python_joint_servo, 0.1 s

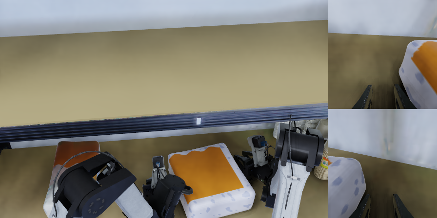R joints -25 132 42 76 -49 -10, 447 -343 39, 90 40 -16, 41 -91 -2, 34. L joints -55 134 63 45 -49 -24, 395 -72 28, 96 -5 -29, -3 -100 7, 33. Camera -351 -3 868, 79 -9 -61, -12 -99 -1
right.servo_j([-0.443, 2.305, 0.728, 1.328, -0.852, -0.168])
right.gripper.move(0.034)
left.servo_j([-0.958, 2.344, 1.107, 0.779, -0.852, -0.427])
left.gripper.move(0.033)

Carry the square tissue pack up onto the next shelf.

right.servo_j([-0.408, 2.319, 0.737, 1.320, -0.821, -0.137])
right.gripper.move(0.033)
left.servo_j([-0.941, 2.366, 1.130, 0.790, -0.800, -0.388])
left.gripper.move(0.032)
